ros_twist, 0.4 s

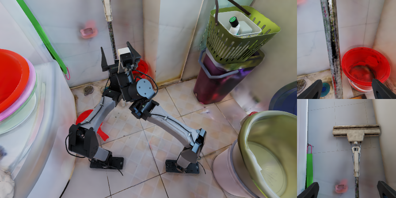R 288 105 637, 75 34 56, 46 -89 -8, 92. L 475 171 329, 96 16 -24, 15 -99 -5, 78. Camera -133 -32 957, 55 3 -84, 5 -100 0

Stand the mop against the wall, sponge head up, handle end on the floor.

right_twist: {linear: {x: 0.000, y: 0.000, z: 0.000}, angular: {x: 0.00, y: 0.00, z: 0.00}}
right_gripper: {position: 0.092}
left_twist: {linear: {x: -0.001, y: -0.002, z: -0.004}, angular: {x: 0.00, y: 0.01, z: 0.01}}
left_gripper: {position: 0.078}
